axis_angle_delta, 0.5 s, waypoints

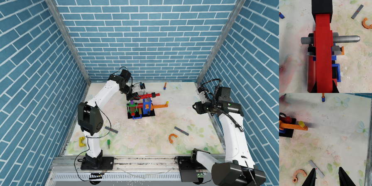R 273 -321 256, 59 15 -79, 23 -97 0, 35. L 373 49 215, 7 -61 -79, -99 -11 0, 18. Camera -123 35 861, 64 0 -77, 0 -100 -1

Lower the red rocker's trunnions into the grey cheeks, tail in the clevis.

left position: 0.1 0.0 -0.7; rotation: -0.08 -0.78 -0.62 0.1; gripper: 0.0
